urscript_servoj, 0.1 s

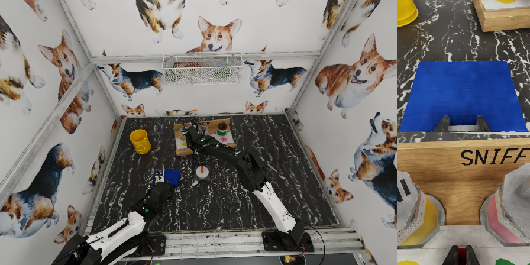R joints 46 144 122 -25 27 26, 515 73 61, 75 8 -66, 11 -99 0, 8. L joints -35 53 8 8 -26 -20, 254 226 55, 83 -2 -55, -2 -100 0, 28. Camera -119 58 878, 64 -1 -77, -3 -100 -1
servoj([0.8100, 2.5110, 2.1241, -0.4382, 0.4744, 0.4573]) # right
rq_move(233) # right
servoj([-0.6102, 0.9285, 0.1416, 0.1312, -0.4510, -0.3440]) # left
rq_move(177) # left

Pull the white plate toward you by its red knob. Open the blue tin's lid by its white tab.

servoj([0.8329, 2.4223, 1.9641, -0.3678, 0.4812, 0.4847]) # right
rq_move(255) # right
servoj([-0.5074, 0.9977, 0.4316, -0.3825, -0.2549, -0.3457]) # left
rq_move(210) # left
